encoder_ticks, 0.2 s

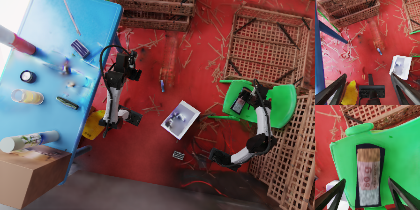R joints 8 124 99 -48 3 16, 482 -335 327, 29 0 -96, -13 -99 -4, 92. L joints 12 78 100 -84 7 11, 282 438 577, 47 -2 -88, -2 -100 1, 92. Camera 91 190 1558, 6 3 -100, 41 -91 0
2143,3462,3177,1497,2081,2231,92,2180,2940,3181,1088,2129,2174,92

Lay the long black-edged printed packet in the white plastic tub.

2128,3469,3133,1522,2048,2233,92,2180,2940,3181,1088,2129,2174,92
